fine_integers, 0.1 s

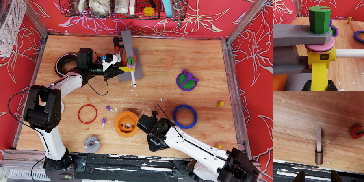R 97 -133 55, -14 -5 -99, 27 -96 1, 37. L 448 65 127, 19 -94 -27, -98 -20 1, 21. Camera 24 -38 890, 38 2 -93, 5 -100 -1
9703,-13302,5499,30745,4189,-2216,3701,44816,6470,12702,15805,-12786,11902,2099

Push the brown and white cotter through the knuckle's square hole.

9595,-13443,5484,30653,4116,-2319,3644,44838,6467,12715,15807,-12786,11900,2042
